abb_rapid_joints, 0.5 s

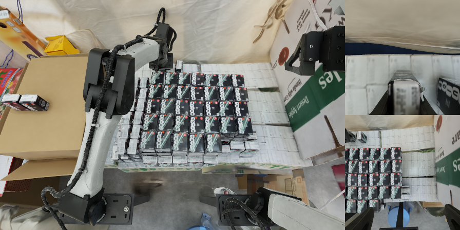R joints -13 77 98 -84 -6 -11, 275 -278 392, 46 -1 -89, -2 -100 0, 94. L joints -18 152 124 -34 -9 -17, 586 59 53, 48 -1 -88, 0 -100 1, 33. Camera 44 3 642, 43 1 -90, 1 -100 -1
T_ROB_R: MoveAbsJ [-13.1,77.0,97.6,-83.6,-5.7,-10.9], vmax, fine, tool0;
T_ROB_R: g_MoveTo 94.0;
T_ROB_L: MoveAbsJ [-18.4,152.3,123.9,-34.0,-8.6,-16.5], vmax, fine, tool0;
T_ROB_L: g_MoveTo 33.1;

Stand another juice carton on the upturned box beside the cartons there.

T_ROB_L: MoveAbsJ [-18.4,152.2,123.7,-33.7,-8.6,-16.5], vmax, fine, tool0;
T_ROB_L: g_MoveTo 27.9;
